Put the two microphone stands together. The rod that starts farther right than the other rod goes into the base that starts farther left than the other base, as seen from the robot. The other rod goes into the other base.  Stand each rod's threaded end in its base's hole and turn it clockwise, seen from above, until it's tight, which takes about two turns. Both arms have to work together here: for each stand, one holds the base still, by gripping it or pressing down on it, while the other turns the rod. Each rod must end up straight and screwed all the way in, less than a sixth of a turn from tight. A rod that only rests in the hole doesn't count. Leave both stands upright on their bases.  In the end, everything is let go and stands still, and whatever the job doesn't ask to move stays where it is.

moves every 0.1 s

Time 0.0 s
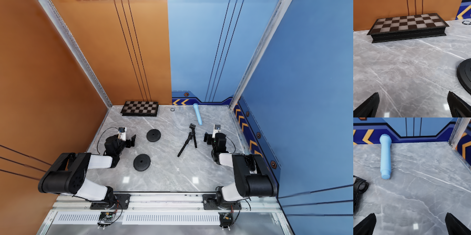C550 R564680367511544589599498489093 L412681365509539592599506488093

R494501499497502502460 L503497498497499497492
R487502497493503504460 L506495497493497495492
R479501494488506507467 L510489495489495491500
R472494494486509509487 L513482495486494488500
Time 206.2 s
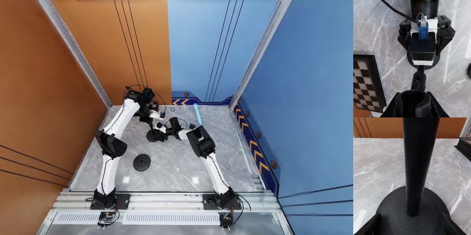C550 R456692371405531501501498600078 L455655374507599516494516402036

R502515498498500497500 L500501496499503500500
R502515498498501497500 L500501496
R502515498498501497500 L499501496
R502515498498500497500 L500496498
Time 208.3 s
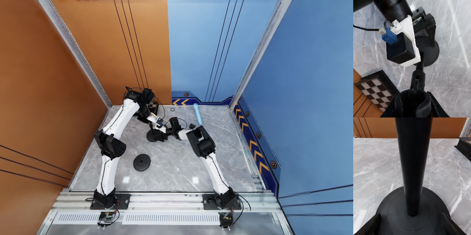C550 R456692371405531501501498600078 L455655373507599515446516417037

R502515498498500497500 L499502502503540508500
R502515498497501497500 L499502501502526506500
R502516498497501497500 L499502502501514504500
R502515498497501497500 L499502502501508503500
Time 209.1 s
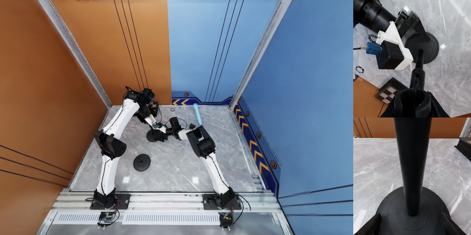C550 R456692371405531501501498600078 L455655373508599514424515436037

R502515498497501497500 L498503502
R501515498497501497500 L499503502
R502515498497501497500 L499502501
R502515498497501497500 L499502500
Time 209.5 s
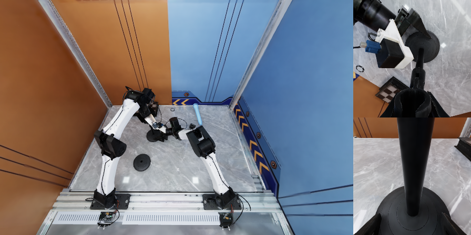C550 R456692371405531501501498600078 L454655373507599515424515437037

R502515498497501497500 L499502500
R502516498497501497500 L499502499
R502515498497501497500 L500502498
R502515498497501497500 L500502498
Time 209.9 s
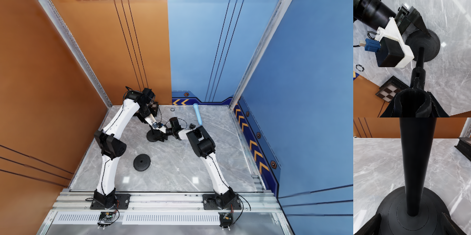C550 R456692371405531501501498600078 L454655374506598516424515437037

R502515498497501497500 L500502498
R502515498497501497500 L500502497
R502516498497501497500 L500502497
R502515498497501497500 L500502497498500500524
R502515498497501497500 L500501498498500500524
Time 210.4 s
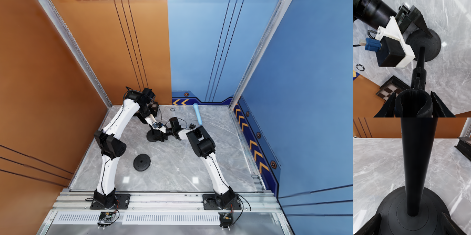C550 R456692371405531501501498600078 L454655374506598517424516437053

R502515498497501497500 L501501498498500500513
R502515498497501497500
R502515498497501497500 L502502500
R502515498497501497500 L501505500
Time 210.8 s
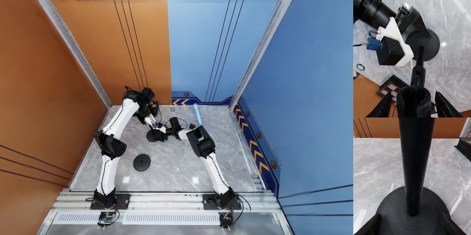C550 R456692371405531501501498600078 L454654373506598516424515437060

R502516498497501497500 L501505500498492498526
R502515498497501497500 L501503500498484497526
R502516498497501497500 L501502499497465494514
R502515498497501497500 L501502500496448491500
